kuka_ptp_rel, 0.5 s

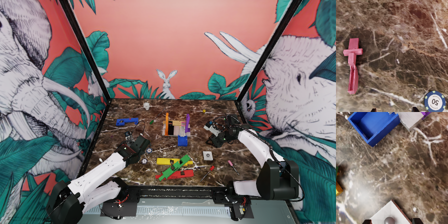R joints 4 79 56 -51 -27 -38, 269 -203 125, 21 48 -85, 73 -65 -19, 38. L joints -36 56 36 -46 -33 -56, 224 247 112, 58 22 -78, 43 -90 6, 32. Camera -129 56 874, 64 -1 -77, 1 -100 1

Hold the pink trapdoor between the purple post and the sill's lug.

R: PTP_REL {A1 -0.10, A2 4.11, A3 5.60, A4 -11.12, A5 12.46, A6 3.06}
R: GRIP(38.0)
L: PTP_REL {A1 11.50, A2 -6.66, A3 -0.56, A4 -6.40, A5 5.67, A6 6.54}
L: GRIP(33.0)
